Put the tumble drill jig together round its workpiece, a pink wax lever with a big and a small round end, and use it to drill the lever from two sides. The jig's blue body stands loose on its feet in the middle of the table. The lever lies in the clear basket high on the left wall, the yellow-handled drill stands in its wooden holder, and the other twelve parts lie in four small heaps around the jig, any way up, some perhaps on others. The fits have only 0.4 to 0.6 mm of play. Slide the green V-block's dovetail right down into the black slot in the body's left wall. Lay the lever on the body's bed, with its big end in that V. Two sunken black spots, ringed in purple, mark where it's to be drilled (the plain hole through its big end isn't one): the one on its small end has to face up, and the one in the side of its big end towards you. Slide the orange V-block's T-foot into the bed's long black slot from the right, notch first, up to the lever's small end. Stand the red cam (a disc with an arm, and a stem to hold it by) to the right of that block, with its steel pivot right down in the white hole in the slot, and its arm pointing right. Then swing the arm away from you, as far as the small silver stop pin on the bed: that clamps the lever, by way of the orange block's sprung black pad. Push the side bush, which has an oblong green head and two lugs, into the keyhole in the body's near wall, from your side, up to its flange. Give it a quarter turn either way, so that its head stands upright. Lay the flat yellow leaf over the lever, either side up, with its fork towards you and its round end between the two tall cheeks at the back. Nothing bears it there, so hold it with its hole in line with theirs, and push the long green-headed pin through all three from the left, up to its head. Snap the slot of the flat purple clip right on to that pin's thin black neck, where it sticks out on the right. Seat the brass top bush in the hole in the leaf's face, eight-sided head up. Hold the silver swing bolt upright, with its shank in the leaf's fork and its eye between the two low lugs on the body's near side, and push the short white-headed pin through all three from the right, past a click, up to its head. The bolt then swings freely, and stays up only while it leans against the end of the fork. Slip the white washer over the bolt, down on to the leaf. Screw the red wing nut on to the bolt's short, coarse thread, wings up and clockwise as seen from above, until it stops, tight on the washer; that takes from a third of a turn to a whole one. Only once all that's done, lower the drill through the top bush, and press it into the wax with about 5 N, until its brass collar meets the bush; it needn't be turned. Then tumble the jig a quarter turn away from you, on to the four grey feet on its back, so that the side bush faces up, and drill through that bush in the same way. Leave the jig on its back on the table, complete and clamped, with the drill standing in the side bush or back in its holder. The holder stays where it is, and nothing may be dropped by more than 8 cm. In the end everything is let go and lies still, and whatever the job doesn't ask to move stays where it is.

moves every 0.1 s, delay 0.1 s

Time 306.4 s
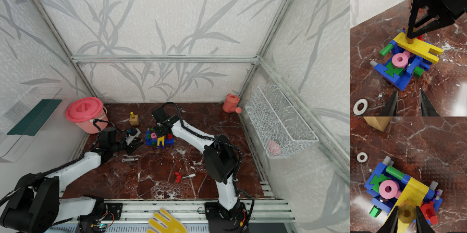C551 R478676362471583548585500552024 L456674344570550550559499419027

R500509500
R500509501
R500507500
R500505500
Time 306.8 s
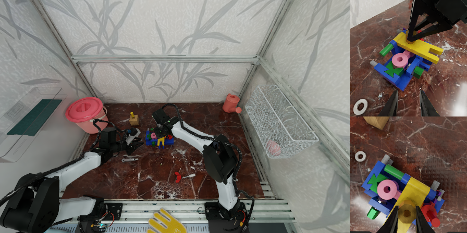C551 R478678362471583548585500552024 L456674344570550550559499419027

R500505500
R500504500
R500504500
R500504500
R500503500
R500502500
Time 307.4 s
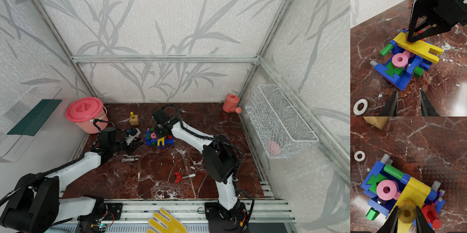C551 R478679362471583548585500552024 L456674344570550550559499419027

hold
hold
hold
R500500500499500500514 L503490504497500503500
R500500500499500500514 L505481508495499506500
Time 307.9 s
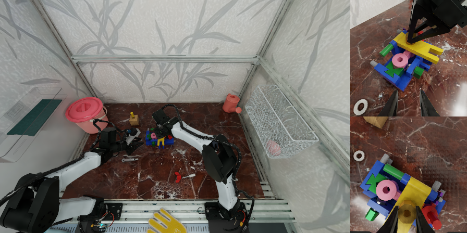C551 R478679362471583548585500552025 L456674344570551550559499419027

R500500500499500500511 L507465509491499511500
L507457506489499515500
R503488493 L503462492485499520500
R507475487 L498474479480499525500
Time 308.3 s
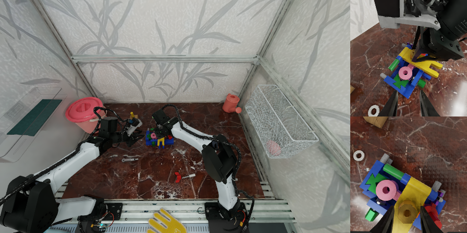C551 R478679362471583548585500552037 L459659349567555550559501419027

R515465481499499499500 L493496468475500533500
R521454476500497499500 L489510462473502539500
R538469474498486496500 L483528459472504545500
R555494473494475491500 L476537456473506549500
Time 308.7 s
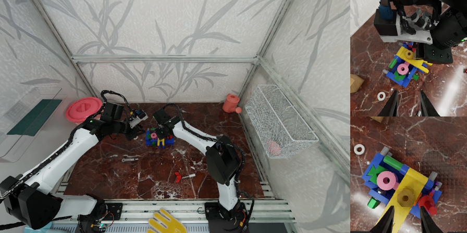C551 R481675358472585546584498554037 L462649345552576539556505417027

R568524466490466488500 L471541458476509551500
R572540461487461488500 L468540461480512552500
R563539448487456494500 L469550468483515550500
R553528442489452501500 L470560474486517548500
